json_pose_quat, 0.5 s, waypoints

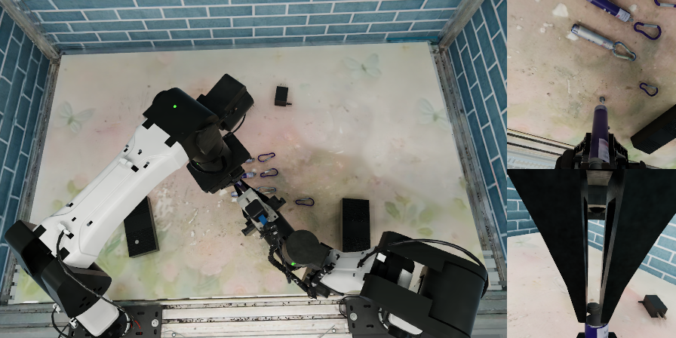R 259 17 165, 81 59 4, 57 -79 21, 12. L 266 32 195, -6 -23 -97, 57 -81 16, 7. Camera 52 -13 828, 35 0 -94, -3 -100 -2
{"right": {"position": [0.259, 0.017, 0.165], "rotation": [0.151, -0.630, -0.283, -0.707], "gripper": 0.012}, "left": {"position": [0.266, 0.032, 0.195], "rotation": [0.102, 0.949, 0.292, -0.061], "gripper": 0.007}}

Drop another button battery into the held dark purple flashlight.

{"right": {"rotation": [0.153, -0.629, -0.284, -0.707], "gripper": 0.000}, "left": {"position": [0.263, 0.026, 0.204], "rotation": [0.119, 0.947, 0.290, -0.064], "gripper": 0.000}}
